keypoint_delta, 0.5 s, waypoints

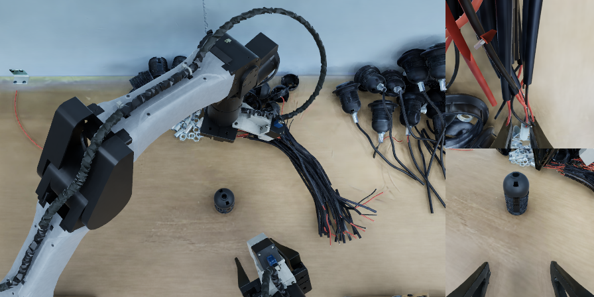R 59 653 49, -39 56 73, 88 -1 47, 67. L -6 674 293, -8 100 0, -22 -2 -98, 20. Camera 687, 0 93 35, 100 0 0

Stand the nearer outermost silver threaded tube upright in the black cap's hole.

R500500500496500498504500502 L501500501503501517496500485
